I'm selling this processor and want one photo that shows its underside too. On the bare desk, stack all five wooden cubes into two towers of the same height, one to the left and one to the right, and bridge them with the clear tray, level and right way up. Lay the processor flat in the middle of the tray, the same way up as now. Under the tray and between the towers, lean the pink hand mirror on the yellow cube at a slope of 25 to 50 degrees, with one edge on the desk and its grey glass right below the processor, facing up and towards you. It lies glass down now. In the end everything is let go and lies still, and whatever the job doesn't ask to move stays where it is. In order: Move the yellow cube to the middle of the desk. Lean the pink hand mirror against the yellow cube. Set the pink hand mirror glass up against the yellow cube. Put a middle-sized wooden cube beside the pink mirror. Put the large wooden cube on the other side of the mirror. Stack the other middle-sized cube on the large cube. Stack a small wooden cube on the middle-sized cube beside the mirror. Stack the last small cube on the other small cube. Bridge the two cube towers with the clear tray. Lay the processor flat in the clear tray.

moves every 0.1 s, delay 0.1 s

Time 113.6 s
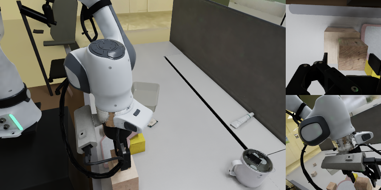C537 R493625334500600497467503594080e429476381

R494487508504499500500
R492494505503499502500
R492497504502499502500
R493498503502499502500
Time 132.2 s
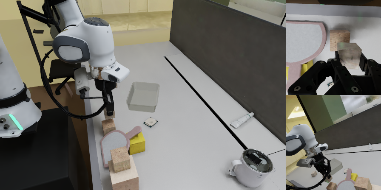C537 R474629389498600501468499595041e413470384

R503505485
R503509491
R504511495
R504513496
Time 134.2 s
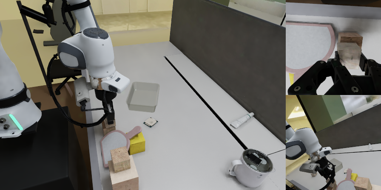C537 R475635385499600501467499594041e422473389

R499502500
R499505500
R499505500
R499504500
R500503500
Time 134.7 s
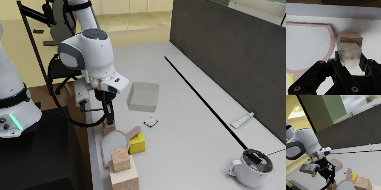C537 R474636385500600501467499594041e422473389

hold
R501501500500500500530
R501500500500500500530
R501500500500500500530
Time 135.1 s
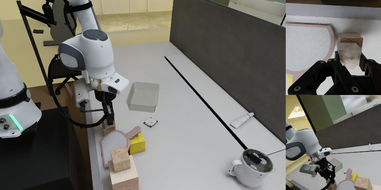C537 R474636385499600501467499594044e423474390

R500500500500500500522
R500500500500500500513
hold
hold
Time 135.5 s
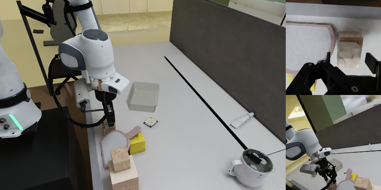C537 R475636385500600501467499594070e423474390

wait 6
R500486500
R500472500
R497461517500499500500
R489453537502499501500
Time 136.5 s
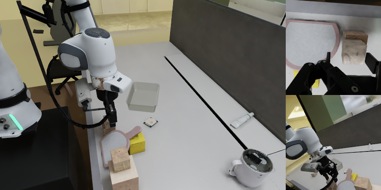C537 R477634382500600498465502594070e420473388

R482462553504498501508e443482462
R479473559504498501508
R478485557503498501507
R481493539
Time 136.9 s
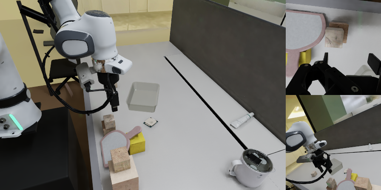C537 R477624395501600500461501592078e409468381

R483499537500498502500
R485501538500498502500
R485503544500497502500
R488503534
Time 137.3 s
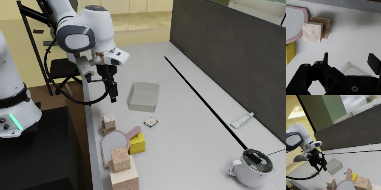C537 R473624407502600501457500590078e407468383

R491505535499499502500
R493507537499499502500
R493509544499498502500
R494508534
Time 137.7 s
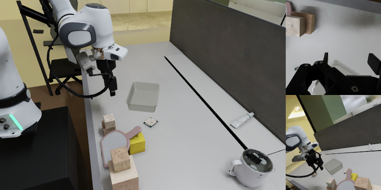C537 R471624418501600502454499589078e408469387

R494510535498499501500
R495511537498499501500
R495511543499498501500
R496509534
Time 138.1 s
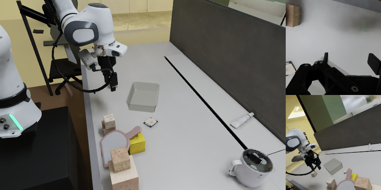C537 R469626429500600501450499587078e410470394

R496511535499499501500
R496512537499499500500
R495513543499498500500
R496511534
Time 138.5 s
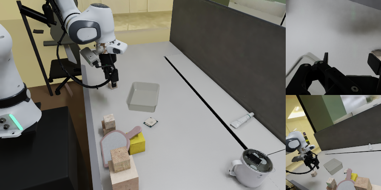C537 R468628440500600501447499585078e412472400

R496513535499499500500
R496514537499499500500
R496515543499499500500
R496512533
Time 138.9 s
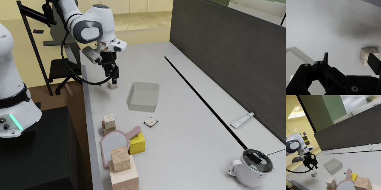C537 R466631451500600501444499583078e413475407

R496515534499500500500
R497516532499500500500
R497516533499500500500
R497515531499500500500
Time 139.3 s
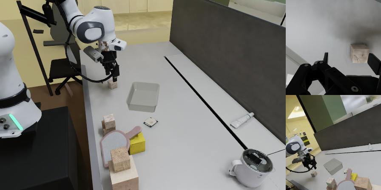C537 R465635461500600501441499581078e415478414

R498512523
R499513517
R499512512499501500500
R499512509
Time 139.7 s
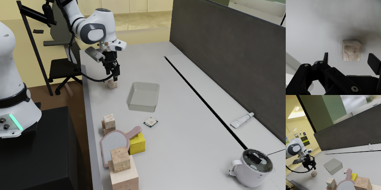C537 R464639467499600501439499580078e417482419

R499511508
R499510507
R499510507
R499509507
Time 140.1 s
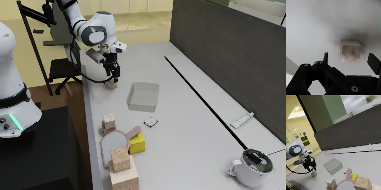C537 R464642469499600500439499579078e418484422

R499508506
R499505505
R500503504
R500501503
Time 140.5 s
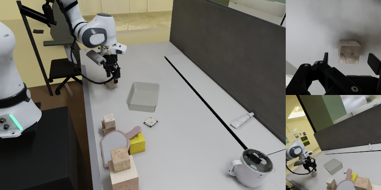C537 R463644470499600500439499579078e419486424

R500500502
hold
hold
hold
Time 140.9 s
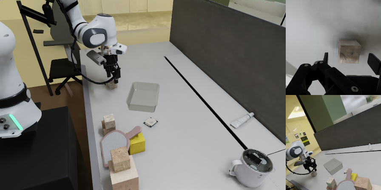C537 R464645471499600500439499579078e419486424

hold
hold
hold
hold
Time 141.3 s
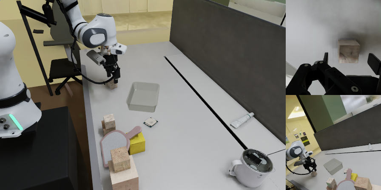C537 R463644471499600500441499580078e419486425

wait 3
R500505499
R499510500
R498514501
R497518502
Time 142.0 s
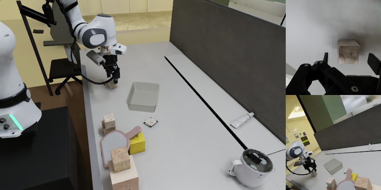C537 R463645471500600500441500580078e419487425

R497514503
R498509503
R499504503
R500501503
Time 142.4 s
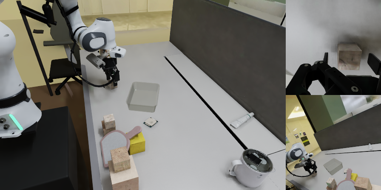C537 R462649471500600499440500580078e420489428

R500500502
hold
R499501500501500501460
R500501500501500501460
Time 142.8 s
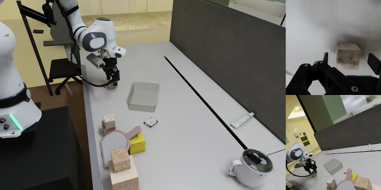C537 R462649472500600500440500580077e420489428

R501501499501500500460
R501500499500500500460
R500500499500499500460
R499500500500499500460
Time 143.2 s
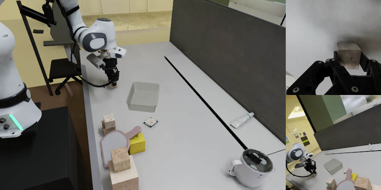C537 R463649472500600501441499581043e421490427

R499500500500499500460
R499500500500499500460
R499500500500499500460
hold
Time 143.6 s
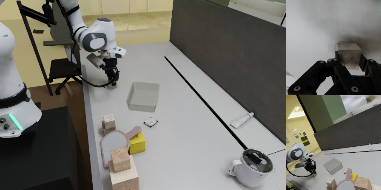C537 R463649472500600501441499581041e421490427

hold
hold
hold
R500485495
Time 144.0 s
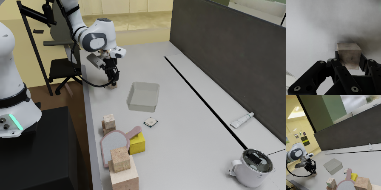C537 R463649472500600501440499580041e421489427

R501470491
R503457472500503500490
R503447452499504501490
R501449441499505501490
R498455439499505502490
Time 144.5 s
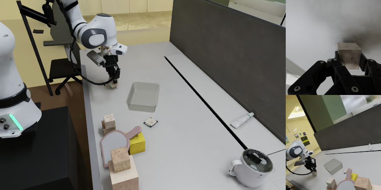C537 R466642466501600501443499582041e419484422

R495462442499504502490
R494472456499502502490
R495475457499502502490
R496477456499503501490
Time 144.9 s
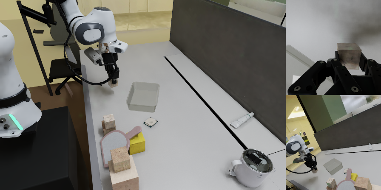C537 R467633452501600501447500585041e415476410

R498476451499503501490
R497480460500503502490
R497479459500503502490
R497479457500503502490
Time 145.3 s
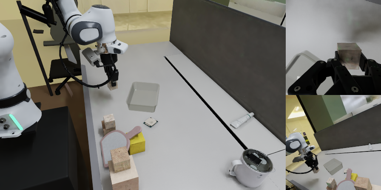C537 R469630441501600500450500586041e413473403

R498479451500504502490
R496482460500503502490
R496482460500503501490
R496482458500503501490
